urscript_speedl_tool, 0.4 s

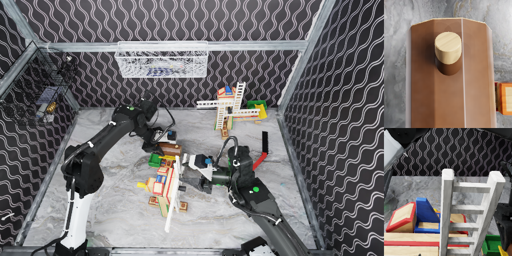R -30 625 311, -96 19 20, 19 -10 98, 46. L -133 788 504, 48 87 -8, -18 1 -98, 53. Camera 914, -1 79 62, 100 1 0

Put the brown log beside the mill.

speedl(in_tool([0.000, 0.000, 0.000, 0.00, 0.00, 0.00]), a=5) # right
rq_move(127) # right
speedl(in_tool([-0.008, 0.000, 0.014, 0.00, 0.02, 0.00]), a=5) # left
rq_move(225) # left
